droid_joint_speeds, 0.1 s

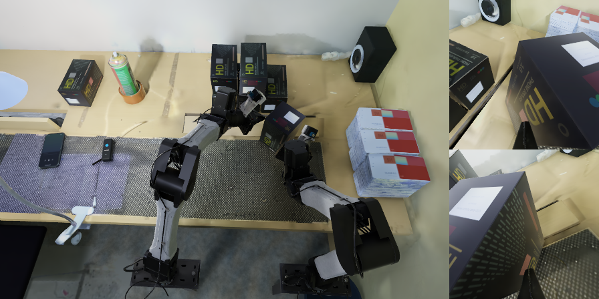R joints 17 90 37 24 23 31, 420 -173 130, 89 -13 -43, -29 -91 -31, 0. L joints -19 127 93 -2 44 19, 508 -66 145, 34 -84 -42, -90 -42 11, 0. Camera -82 33 950, 49 3 -87, 4 -100 -1

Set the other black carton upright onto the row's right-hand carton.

[0.00, 0.00, 0.00, 0.00, 0.00, 0.00, 1.00, -0.02, -0.02, -0.01, 0.01, 0.00, 0.00, 1.00]
